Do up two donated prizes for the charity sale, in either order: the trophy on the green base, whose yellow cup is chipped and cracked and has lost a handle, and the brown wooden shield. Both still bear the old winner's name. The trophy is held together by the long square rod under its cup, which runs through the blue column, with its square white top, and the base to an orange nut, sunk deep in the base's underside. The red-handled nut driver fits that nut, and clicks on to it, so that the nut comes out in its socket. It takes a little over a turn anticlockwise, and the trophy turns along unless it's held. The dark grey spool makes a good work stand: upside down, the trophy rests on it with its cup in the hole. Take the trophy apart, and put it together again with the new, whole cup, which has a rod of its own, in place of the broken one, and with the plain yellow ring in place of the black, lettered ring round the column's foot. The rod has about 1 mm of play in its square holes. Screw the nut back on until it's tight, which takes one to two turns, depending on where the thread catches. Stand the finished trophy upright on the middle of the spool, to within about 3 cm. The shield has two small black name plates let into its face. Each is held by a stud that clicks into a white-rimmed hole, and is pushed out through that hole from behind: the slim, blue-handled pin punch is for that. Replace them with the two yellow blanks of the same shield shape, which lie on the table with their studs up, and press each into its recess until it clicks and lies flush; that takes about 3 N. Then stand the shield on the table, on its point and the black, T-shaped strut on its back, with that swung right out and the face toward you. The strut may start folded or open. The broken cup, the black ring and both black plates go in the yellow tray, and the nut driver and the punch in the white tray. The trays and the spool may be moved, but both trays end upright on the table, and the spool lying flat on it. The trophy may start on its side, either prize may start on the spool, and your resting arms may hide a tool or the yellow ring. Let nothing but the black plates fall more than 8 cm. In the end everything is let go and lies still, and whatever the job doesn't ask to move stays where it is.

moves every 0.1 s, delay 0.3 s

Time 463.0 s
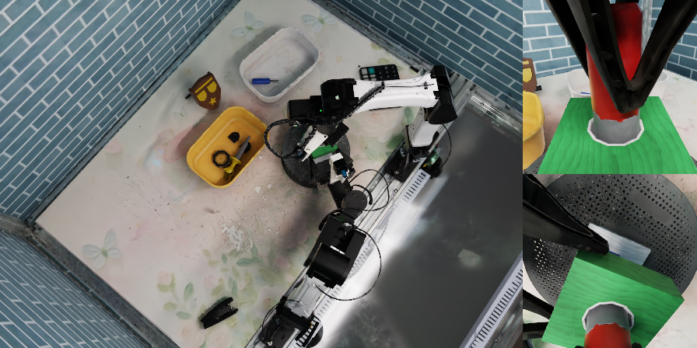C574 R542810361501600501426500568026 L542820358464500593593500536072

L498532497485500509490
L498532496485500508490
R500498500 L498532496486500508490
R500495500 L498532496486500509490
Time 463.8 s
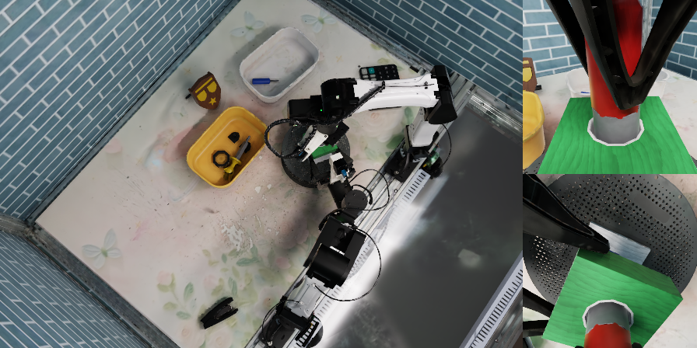C574 R542808361501600501426500567026 L542820358464500593593500536072

L498532497486500509490
L498532496486500509490
R500502500 L498532496486500509490
R499502500 L498532496486500509490
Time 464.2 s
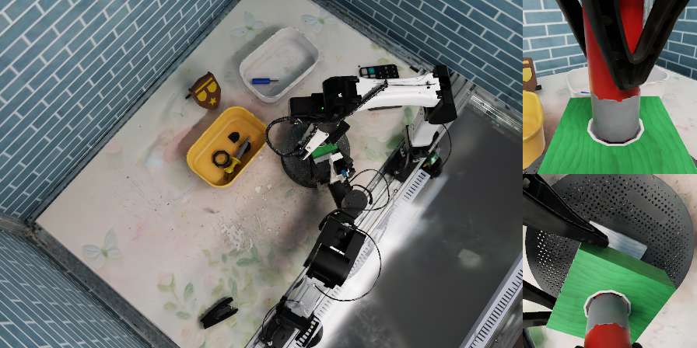C574 R542807361500600501426500567026 L542820358464500593593500536072

R499502500 L498532497486500509490
L497532497486500509490
L497532497486499509490
L498532496486500509490
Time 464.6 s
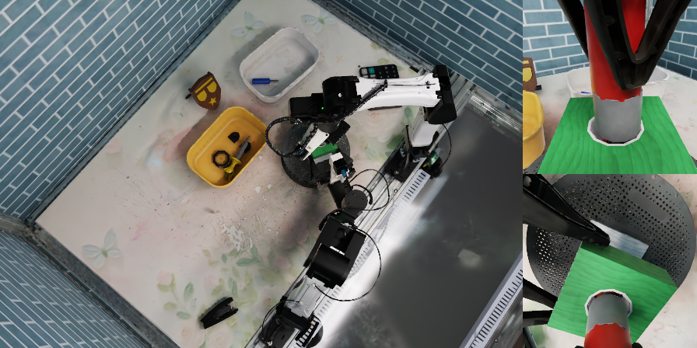C574 R542807361501600501426500567026 L542820358464500593593500536072

L498532496486500509490
L498532496486500509490
R500494500500501501490 L498532497486500509490
R500488500500501503490 L498532496486500509490
R500487500500501504490 L497532497486500509490
R500488500500501504490 L498532496486500509490
R502489500500500504490 L498532496486500509490
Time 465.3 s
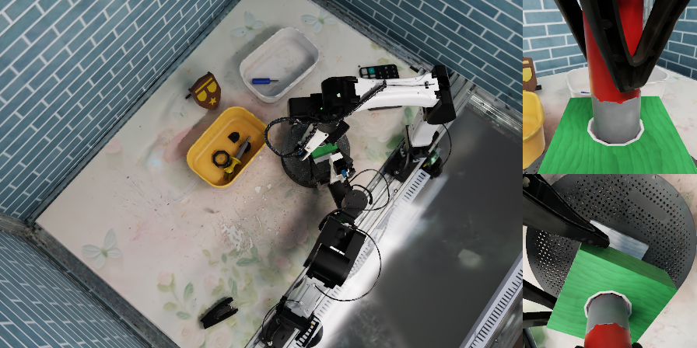C574 R542806361500600501426500567026 L542820358464500593593500536072

R502488500500500504490 L498532496486500509490
R501485501500500506490 L497532497486500509490
R500482502500499507490 L497532497486500509490
R492479512500498509490 L498532496486500509490
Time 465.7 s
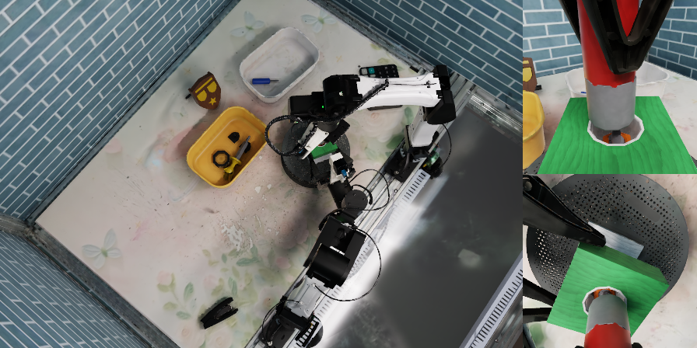C574 R541805361499600501426499567026 L542820358464500593593500536072

R485476522501497511490 L499532496486500509490
R479482533501498509490 L498532496486500509490
R478491537502499506490 L497532497486500509490
R477500537502498503490 L497532497486500509490
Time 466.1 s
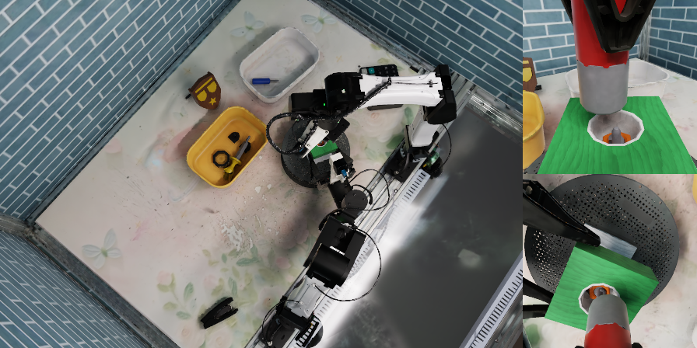C574 R539801363493600500425495566026 L542820358464500593593500536072

R478507537502498500490 L499520498491500506490
R479508539 L500507499495500503490
R481507540502498501490 L501495500500500500490
R487504528 L500495500
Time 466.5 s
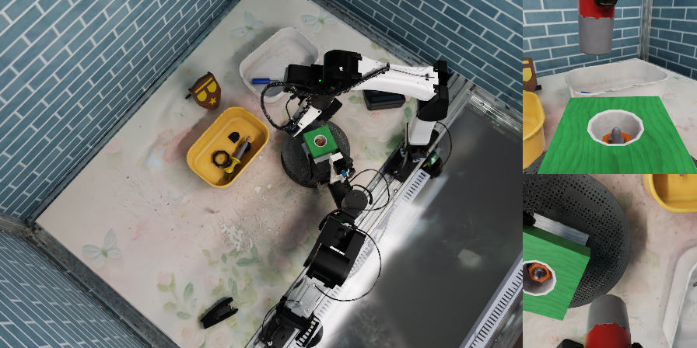C574 R532799376490599502427491568026 L542820358464500593593500536072

R488505527501498502490 L500495500
R488507531501499502490 L500494500
R486511538501500501490 L500493500
R488509530 L500493500
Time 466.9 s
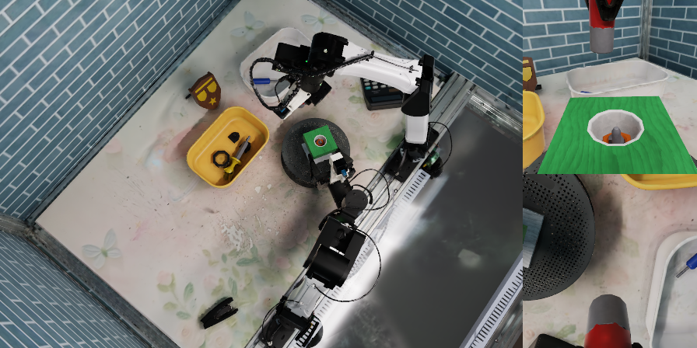C574 R528802387492600503427492568026 L542820358464501593593500536072

R489511530 L500492501
R491511532501499501490 L500491501
R491512537 L500489501
R492510530 L500489501
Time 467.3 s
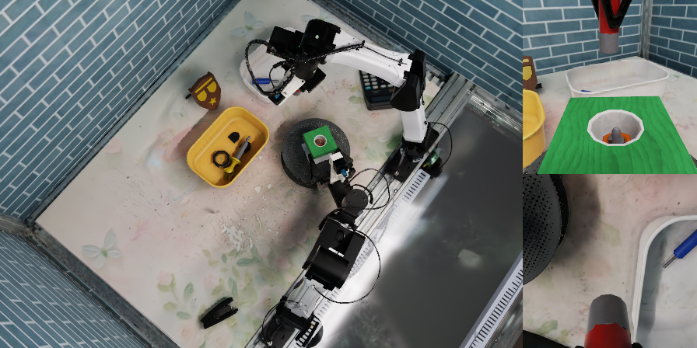C574 R526806398494600504429493570026 L542819358464502593593500536072

R495513530500499501490 L501486501
R496513531500499501490 L501483501
R495516537 L501480501
R496513529500500501490 L500480501503500501490
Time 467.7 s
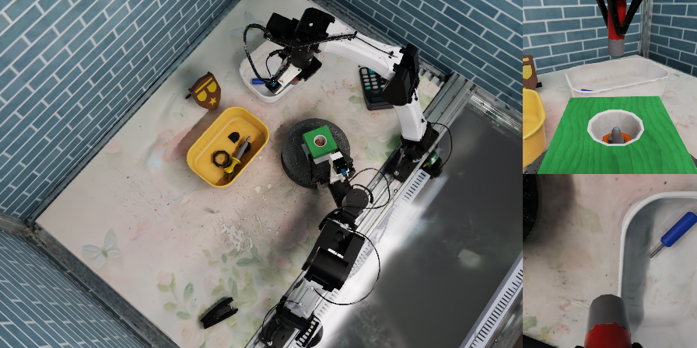C574 R525810408495600504429494570026 L542819358464503593593500536072

R499515529 L500476501504500500490
R500516529500500501490 L501473502505500500490
R501519534499500500490 L501469502505500500490
R500516526 L501470502506500500490
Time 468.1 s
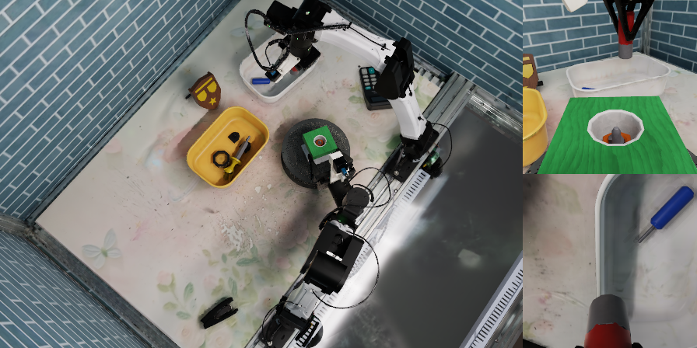C574 R526815418497600503430495571026 L542819358464505593593501536072

R502519527499501500490 L501465502506500499490
R505520526499501500490 L502461503507500499490
R504519524 L502459503508500498490
R505524524498501500490 L502454504509500498490
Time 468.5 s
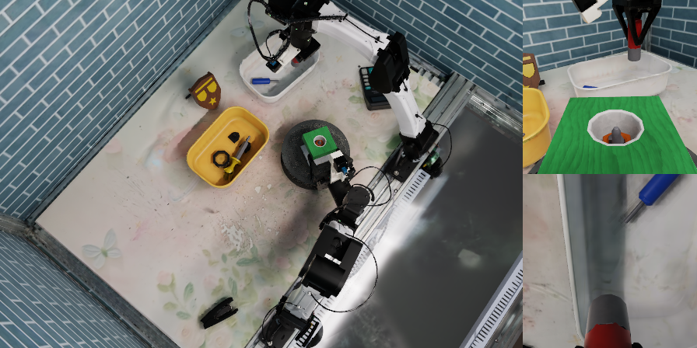C574 R528822429499600502432498573026 L542818357463507593593504536072

R506527524 L502449505511500497490
R504522516 L503450505512500496490
R501522509499500500490 L503446506513500496490
R499523503 L503443506513500496490
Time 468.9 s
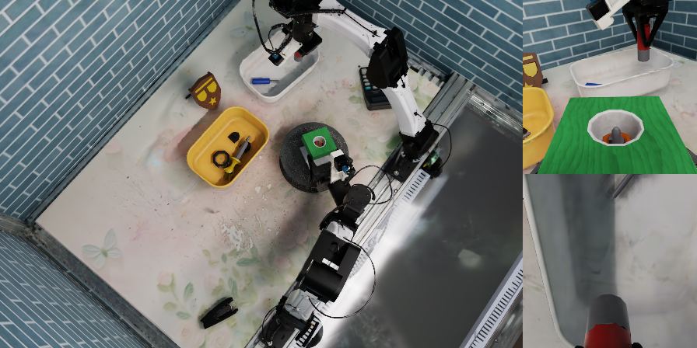C574 R530827436500600501433499574026 L541817357463510592593508536072

R498526500 L503441505513500495490
R499527500 L503441505514500495490
R498521500 L503446505514500495490
R497517501 L503452505514500495490
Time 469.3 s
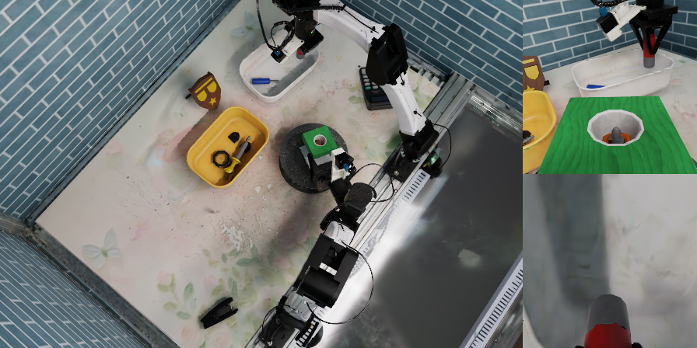C574 R532833439501600501434500575026 L541814357463511592593509536072

R497515500 L502455505513500495490
R499516499 L502454505514500495490
R500516498498500500490 L502453505514500495490
R500513498 L503454505515500495490
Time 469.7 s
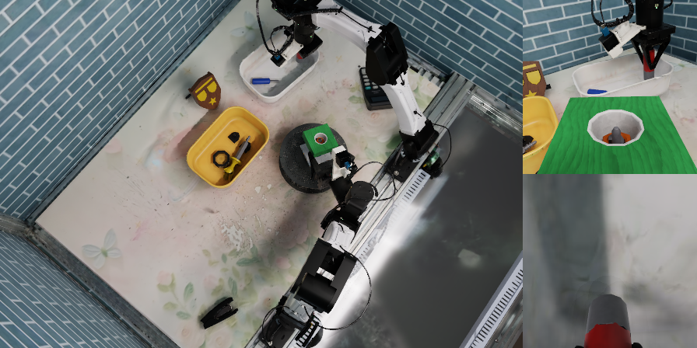C574 R531837440500600501433499575026 L541812357463511592593509536072

R499512498 L503457504514500495490
R500514497 L501468502511500495490
R501514497 L500480501508500497490
R501511497 L501489501505501497490
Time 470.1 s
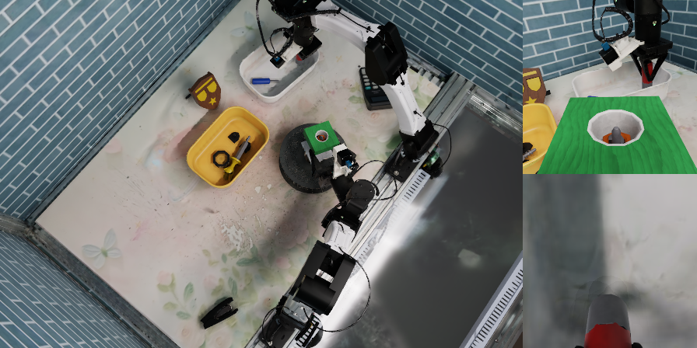C574 R531840440500600501433499575026 L542806358463506593593506536072

R500508497 L501495501503501499490
R500508497 L501499501
R501507497
R501507496 L501502501
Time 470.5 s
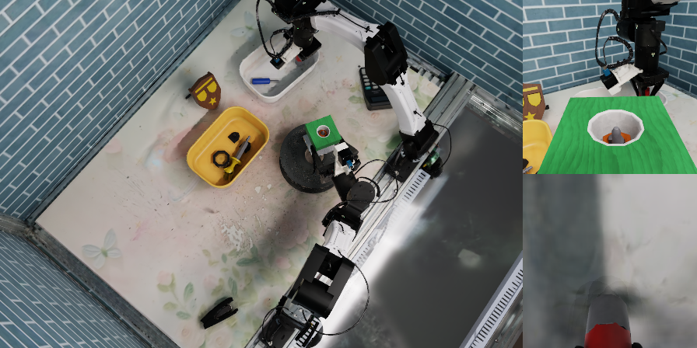C574 R531841440500600501433499575026 L542800358463501593593501537072

R501506497 L501504501
R500504498 L501504501
R499502499 L501504501
L501504500
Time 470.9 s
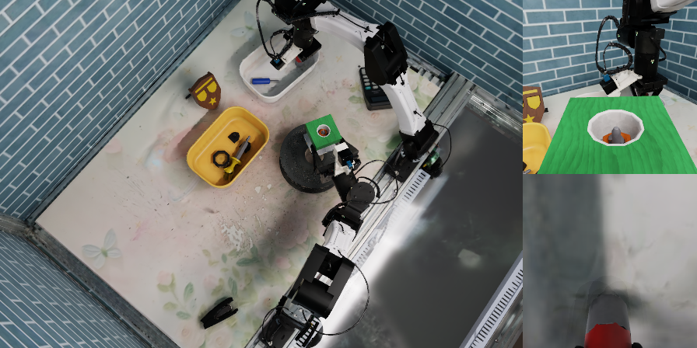C574 R531843439501600500433500575026 L542800358463500593593500537072

L500504500
L501503500
L501503500
L500503500
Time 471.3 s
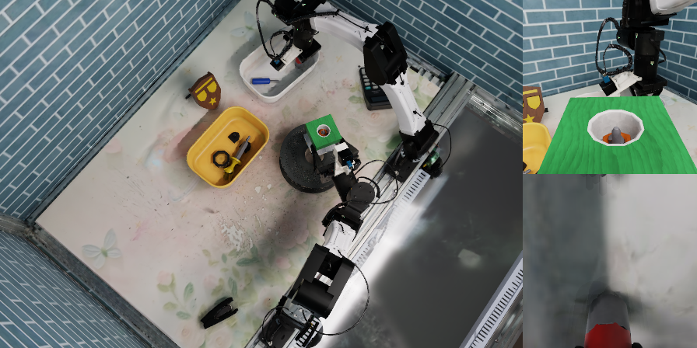C574 R531843439500600500433500574026 L542800358463500593593500537072

L500503500
L500503500
L500503500
L500503500
L500503500
L500503500
L500503500
L500503500
L500503500
L500503500
L500503500
L500502500
R501500500500500500514 L500494500
R501500500500500500514 L500486500
R500499500500500500512 L500482500
L500476500501500499490
R504489496498500498500 L499472499503500498490
R509480493496500496500 L499471498504499497490
R504466494497502498540 L498471499505499495490
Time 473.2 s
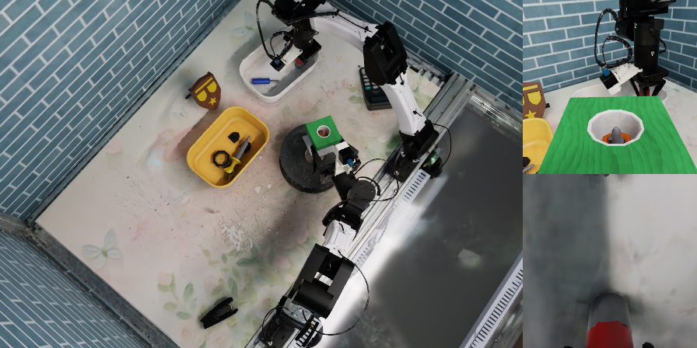C574 R531844439501600499433501574038 L542802358464504593593505536072

R498457497499504501540 L497471499505499494490
R488463496498510507537 L491468499509497488490
R482472495497516511517 L485465499512495483490
R480480490495520514509 L476465499516493477490
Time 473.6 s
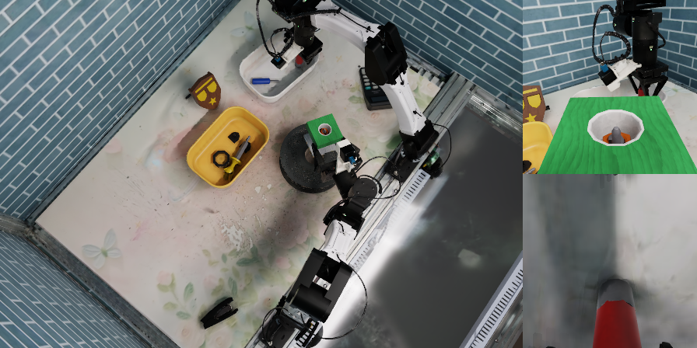C574 R531835439501600499434501575077 L543799359464505593593505536072

R477478489494523517500 L470467498518491474490
R475474488494524519500 L466470497519491472490
R473467488495524522500 L466473496520490471490
R472462487495524523500 L465476494522490471490
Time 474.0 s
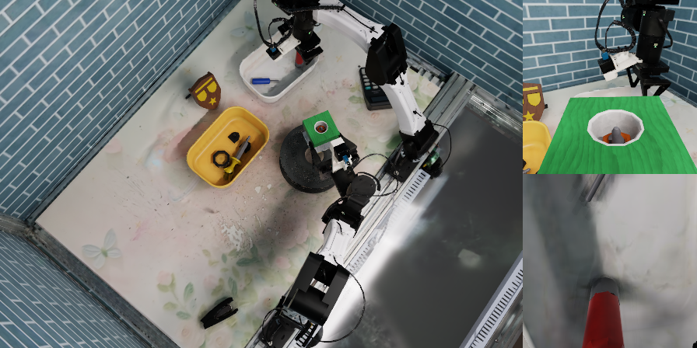C574 R527832437492600495447500585093 L538795359460504592591489540072

R471460487494523523500 L465479493522490471490
R470460486493522523500 L465481491523490471490
R470462486491522523500 L464483489524489471490
R471462484490521522500 L464485487524489473490
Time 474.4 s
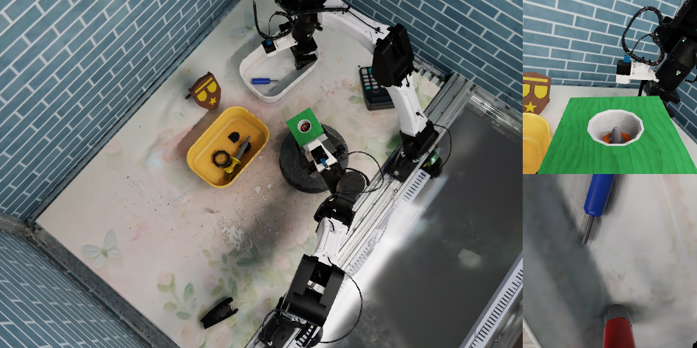C574 R523828432477597491468501595093 L528793360453502588582463545072

R471460484489520523500 L465487486524490474490
R471458483488519523500 L465489485524490475490
R472456482487518523500 L465490485524490476490
R473455482486517523500 L466490484524490477490
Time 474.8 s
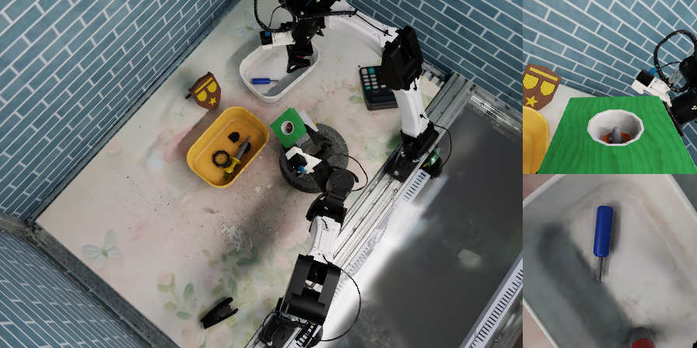C574 R518824428463592488486508599093 L520793359445500584568441544072

R474454480485517523500 L466491484524490478490
R475453478484515523500 L467493483524491479490
R476452477483514523500 L467494482525491479490
R477450477482513523500 L468495481525491480490
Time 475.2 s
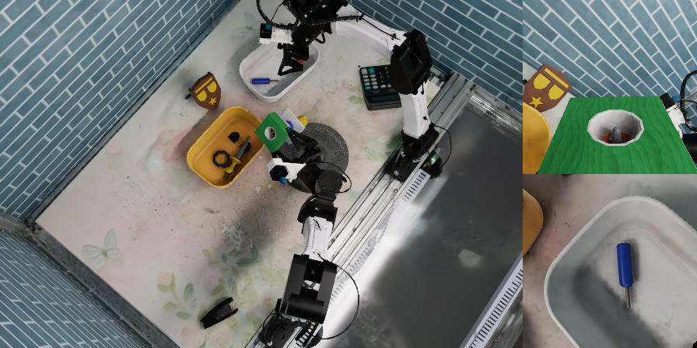C574 R513818422447583483505524597093 L509794357437499577548421538072

R478450476481512522500 L469494481525491480490
R480449474481510522500 L470495481526491480490
R482448472480508521500 L470495480527491480490
R484448469479507521500 L471496479528491481490
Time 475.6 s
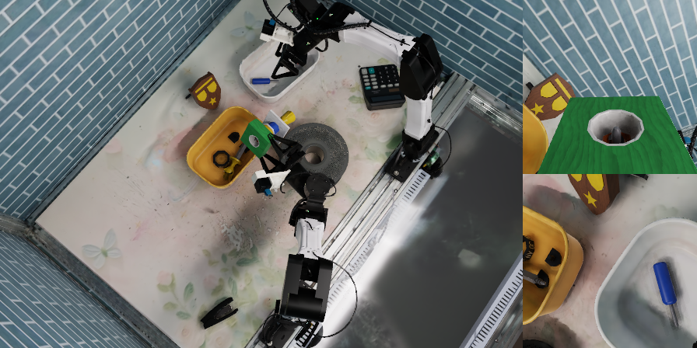C574 R509812415434572477516544589093 L499795353430497571530408526072

R486448468479505521500 L472497479528491482490
R489450466479503519500 L475496480527492484490
R491450465479502518500 L478497482525493485490
R493452464479500517500 L482498485521495488490
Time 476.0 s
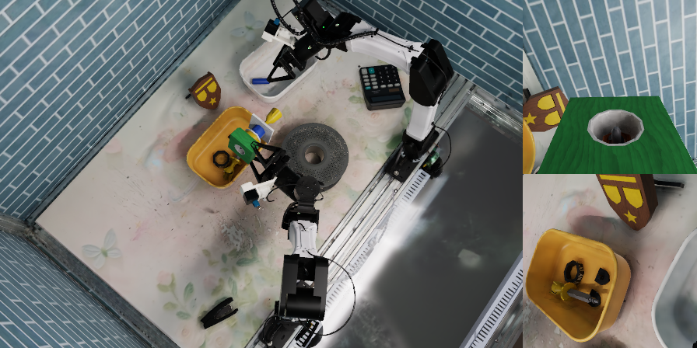C574 R507806407426560470520562576093 L492796349424496565515402511072

R496454461479499516500 L485500486518496490490
R498456459480497515500 L489500489514497492490
R499458457480496514500 L492500491511497494490
R499460456481495513500 L495499493509498496490
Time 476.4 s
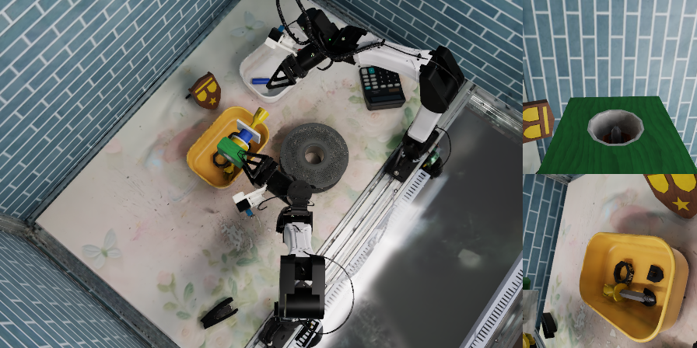C574 R507801395420544460518582555093 L485796345419493558501400490072

R499462456482494512500 L496499494507498497490
R498464469489495512500 L496500494505498498490
R496464473491496513500 L496501494503498498490
R494465476493497513500 L497501495503498498490
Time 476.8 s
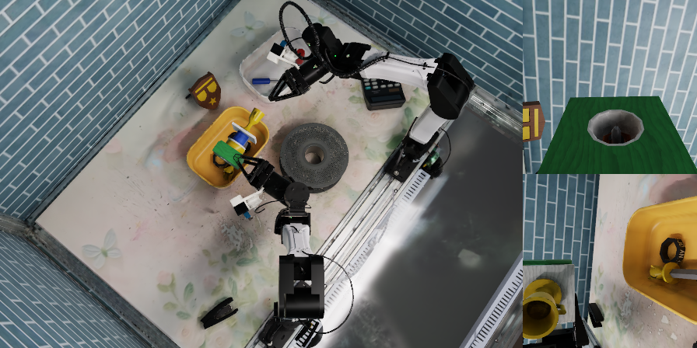C574 R508798381420532449516593534093 L484796344418492556498401483072

R495467474494496512500 L497501495502499498490
R496467480497497512500 L499500497
R495467485499498513500 L499499498
R495470487500499513500 L500497499
